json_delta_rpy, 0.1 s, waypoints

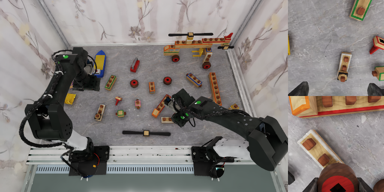R 178 -144 51, 16 20 -97, 77 -64 0, 52. L 292 302 158, 9 0 -100, -3 -100 -1, 78. Camera -127 9 879, 47 2 -88, 1 -100 -2

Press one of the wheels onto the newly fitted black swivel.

{"right": {"position": {"x": -2.1, "y": -2.1, "z": -1.4}, "rotation": {"roll": -0.6, "pitch": 0.5, "yaw": 0.1}, "grip": 0.72}, "left": {"position": {"x": 38.2, "y": -34.1, "z": -7.3}, "rotation": {"roll": -0.6, "pitch": -3.5, "yaw": -9.5}}}
